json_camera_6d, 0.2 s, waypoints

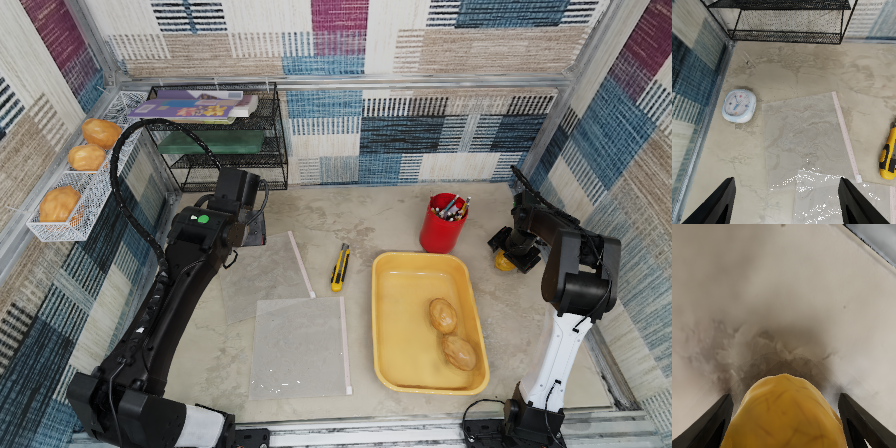R 489 99 1046, 15 48 87, 62 64 -46, 80. L -208 9 762, -22 -2 98, 97 -8 21, 73. Camera 885, 0 -64 -77
{"right": {"position": [0.489, 0.099, 1.046], "rotation": [0.770, -0.605, 0.202, 0.621, 0.638, -0.456], "gripper": 0.080}, "left": {"position": [-0.208, 0.009, 0.762], "rotation": [-0.069, -0.997, -0.038, 0.974, -0.076, 0.214], "gripper": 0.073}}

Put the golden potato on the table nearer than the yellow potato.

{"right": {"position": [0.490, 0.067, 1.013], "rotation": [0.773, -0.607, 0.184, 0.615, 0.646, -0.452], "gripper": 0.080}, "left": {"position": [-0.179, 0.024, 0.794], "rotation": [-0.044, -0.996, 0.076, 0.980, -0.028, 0.198], "gripper": 0.072}}
